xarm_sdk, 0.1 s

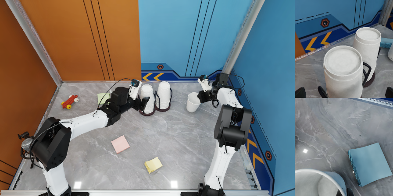R 528 -370 104, 57 29 -77, 36 -93 -9, 6. L 459 -24 201, 77 -55 -33, -58 -81 0, 93. Camera -129 -60 878, 64 0 -77, 0 -100 0
right.set_servo_cartesian([527.9, -369.5, 104.4, -173.4, -39.1, 17.0])
right.set_gripper_position(57)
left.set_servo_cartesian([458.7, -23.6, 201.1, -179.4, -70.5, -36.2])
left.set_gripper_position(843)

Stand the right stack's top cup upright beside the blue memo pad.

right.set_servo_cartesian([525.5, -368.4, 93.5, -171.7, -38.3, 16.9])
right.set_gripper_position(295)
left.set_servo_cartesian([462.7, -25.6, 198.2, -179.7, -70.5, -36.2])
left.set_gripper_position(850)
